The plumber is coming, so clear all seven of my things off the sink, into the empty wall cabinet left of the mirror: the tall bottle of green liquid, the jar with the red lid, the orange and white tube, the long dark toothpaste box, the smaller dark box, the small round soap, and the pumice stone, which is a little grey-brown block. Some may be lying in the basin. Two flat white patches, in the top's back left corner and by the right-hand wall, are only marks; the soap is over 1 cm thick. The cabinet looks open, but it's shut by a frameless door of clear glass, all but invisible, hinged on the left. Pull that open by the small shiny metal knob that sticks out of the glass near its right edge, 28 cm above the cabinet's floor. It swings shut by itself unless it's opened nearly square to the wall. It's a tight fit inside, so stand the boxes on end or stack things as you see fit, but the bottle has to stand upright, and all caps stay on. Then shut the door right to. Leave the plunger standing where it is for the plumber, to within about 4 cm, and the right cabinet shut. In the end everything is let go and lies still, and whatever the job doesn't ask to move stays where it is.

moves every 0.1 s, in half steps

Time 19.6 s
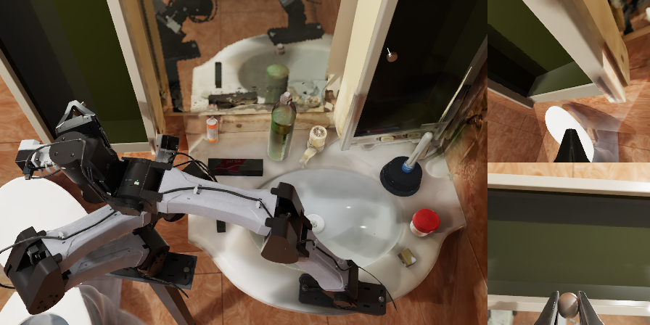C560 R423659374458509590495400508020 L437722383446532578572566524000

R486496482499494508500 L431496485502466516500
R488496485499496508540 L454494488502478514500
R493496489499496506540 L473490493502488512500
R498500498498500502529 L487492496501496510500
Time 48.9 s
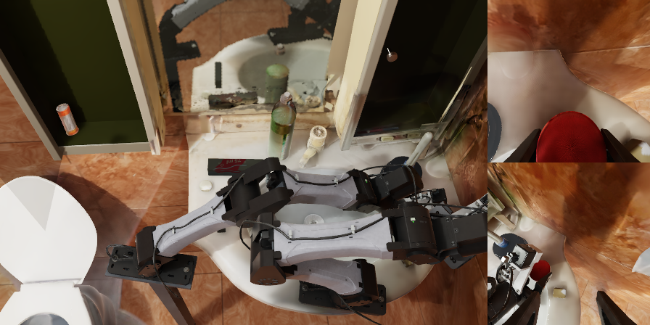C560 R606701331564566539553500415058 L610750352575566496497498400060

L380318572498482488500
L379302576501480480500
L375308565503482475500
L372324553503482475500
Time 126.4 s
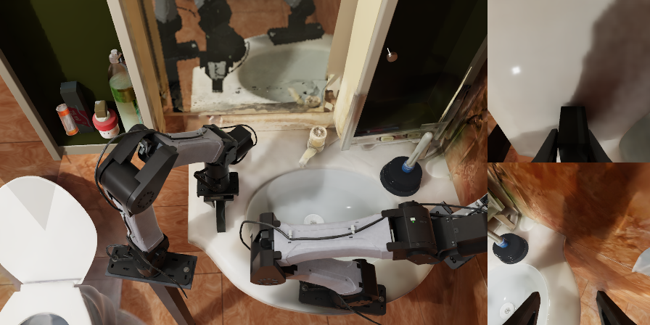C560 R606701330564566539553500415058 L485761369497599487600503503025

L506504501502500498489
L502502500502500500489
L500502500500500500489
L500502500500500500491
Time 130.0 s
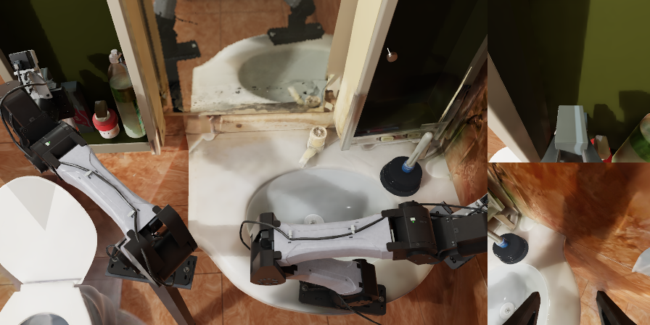C560 R606701330564566539553500415058 L398673403473529592596500528016

L506454499514502514500
L506460497512502513500
L506466497509502509500
L506480497505500505500
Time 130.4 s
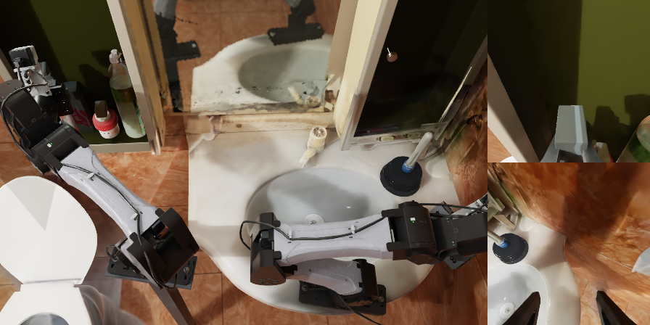C560 R606701330564566539553500415058 L399668403473523593596504527016

L502490498
L500494498
L498496498
L498496498
L498496498
L498496498
hold
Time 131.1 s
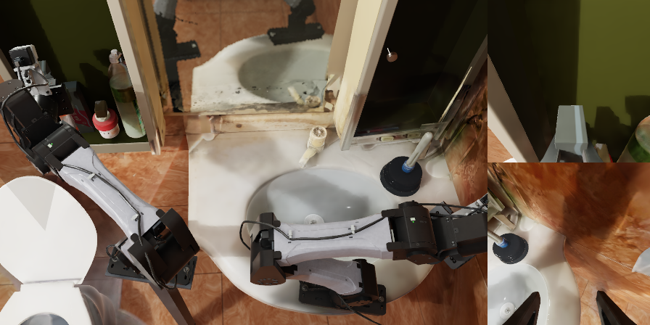C560 R606701330564566539553500415058 L399667403473522594596504527016

hold
hold
L498504498
L498506498
L490502515500494502500
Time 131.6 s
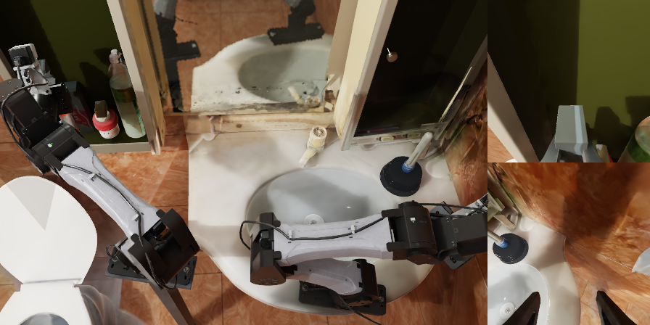C560 R606701330564566539553500415058 L399667403473522594596505527016

L482500533502490504500
L483506557502492502500
L477512572502494502500
L480516577500496500500
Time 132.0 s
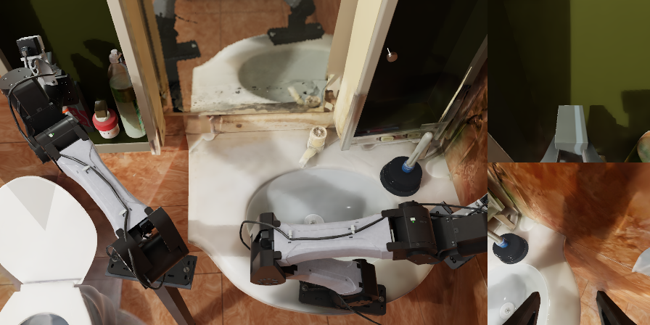C560 R606701330564566539553500415058 L400668409473523594596504526016

L481512575
L485508558504496503500
L487510540507496505500
L485512522507496505500
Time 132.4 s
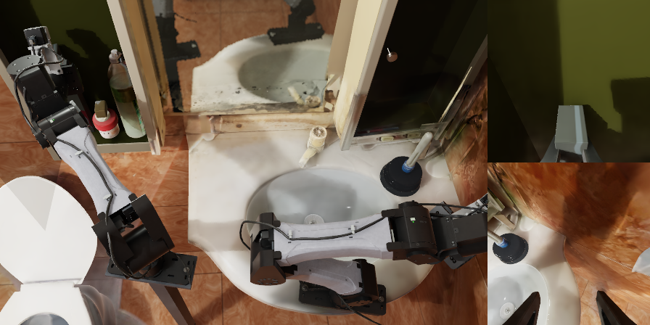C560 R606701330564566539553500415058 L400671418474523594596504526016

L488524514
L489540509500498500500
L491552507
L491542507
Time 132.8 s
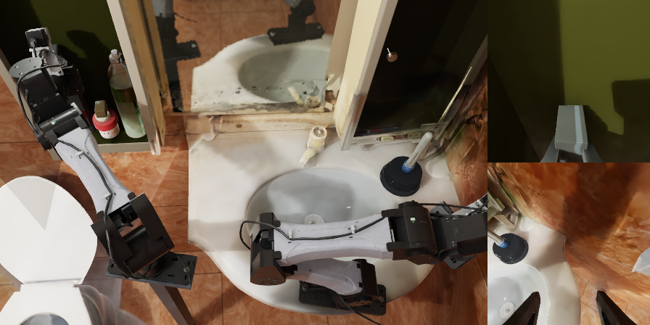C560 R606701330564566539553500415058 L399672419473522594596505526016

L493530505
L493522505
L493524505
L493524505
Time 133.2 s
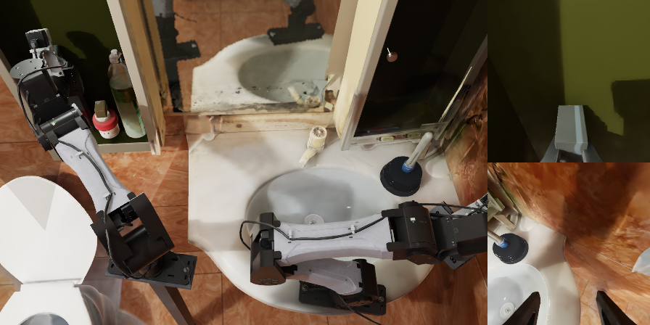C560 R606701330564566539553500415058 L399673419473522594596505526016

L493526505
L495522505
L494514503
L494508503
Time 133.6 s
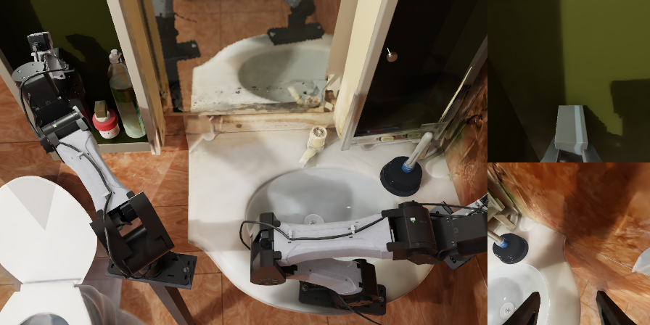C560 R606701330564566539553500415058 L399675419473522594596505527016

L496506502
L496508502
L498506500
hold
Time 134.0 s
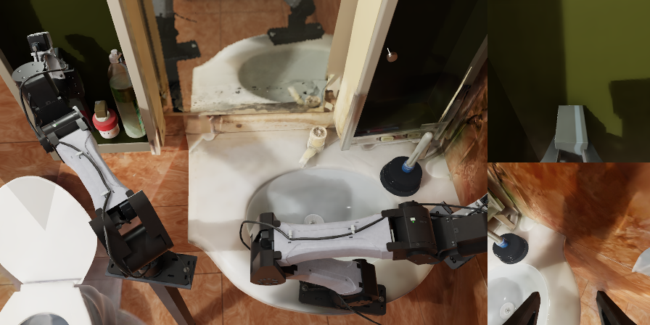C560 R606701330564566539553500415058 L398676420473522594596505527016

hold
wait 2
L500502500498500498528
L500504500498500498528
L500502500498500498518
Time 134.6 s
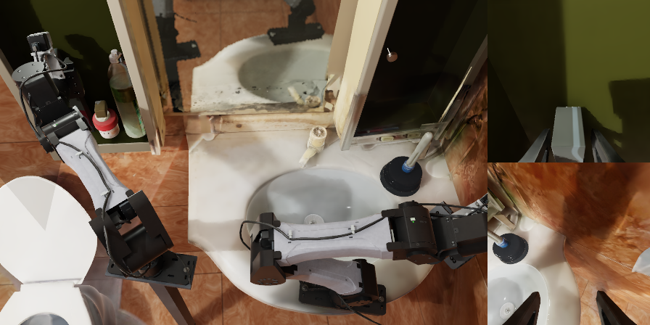C560 R606701330564566539553500415058 L398676420473522594596505527042

hold
hold
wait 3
L510498483498502498500
L518494467498506498500
